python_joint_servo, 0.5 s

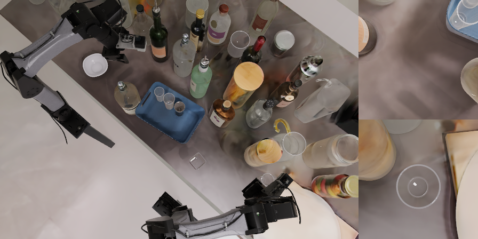R joints -38 73 67 -58 -14 -29, 262 -458 186, 47 -6 -88, -10 -100 1, 70. L joints -12 91 97 -80 17 44, 311 199 245, 21 -33 -92, -85 -53 0, 54. Camera 82 -225 1218, 17 13 -98, 65 -76 1
right.servo_j([-0.666, 1.281, 1.161, -1.006, -0.236, -0.511])
right.gripper.move(0.070)
left.servo_j([-0.207, 1.580, 1.698, -1.396, 0.302, 0.762])
left.gripper.move(0.054)

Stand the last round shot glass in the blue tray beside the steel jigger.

right.servo_j([-0.674, 1.277, 1.147, -0.988, -0.261, -0.523])
right.gripper.move(0.069)
left.servo_j([-0.193, 1.585, 1.727, -1.424, 0.315, 0.791])
